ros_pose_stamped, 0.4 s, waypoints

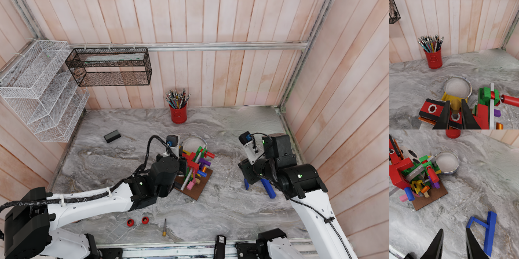R 234 -229 241, 59 32 -74, 49 -87 1, 26. L 309 -5 226, 93 -28 -26, -28 -96 2, 13. Camera -115 -55 858, 63 -1 -77, -3 -100 -1
right_pose: {position: {x: 0.2335, y: -0.2287, z: 0.2409}, orientation: {x: -0.903, y: -0.236, z: -0.348, w: 0.085}}
right_gripper: {position: 0.0259}
left_pose: {position: {x: 0.3094, y: -0.0052, z: 0.2260}, orientation: {x: 0.786, y: -0.107, z: 0.602, w: 0.093}}
left_gripper: {position: 0.0127}

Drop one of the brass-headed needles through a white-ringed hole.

right_pose: {position: {x: 0.2333, y: -0.2287, z: 0.2402}, orientation: {x: -0.903, y: -0.236, z: -0.349, w: 0.085}}
right_gripper: {position: 0.0265}
left_pose: {position: {x: 0.3091, y: -0.0048, z: 0.2134}, orientation: {x: 0.783, y: -0.106, z: 0.606, w: 0.094}}
left_gripper: {position: 0.0000}
